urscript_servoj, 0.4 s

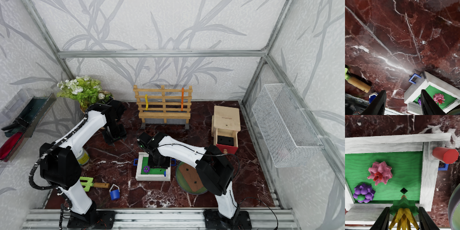R joints 55 113 88 -65 -1 56, 220 3 86, 2 3 -100, -4 -100 -3, 36. L joints -15 104 91 -78 -1 -47, 324 217 150, 1 3 -100, 51 -86 -2, 46. Camera -111 -71 898, 63 1 -78, 0 -100 -1
servoj([0.9581, 1.9646, 1.5394, -1.1308, -0.0140, 0.9787]) # right
rq_move(154) # right
servoj([-0.2634, 1.8113, 1.5960, -1.3570, -0.0202, -0.8124]) # left
rq_move(126) # left

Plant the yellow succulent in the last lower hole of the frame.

servoj([0.9612, 2.0043, 1.5555, -1.1377, -0.0145, 0.9731]) # right
rq_move(255) # right
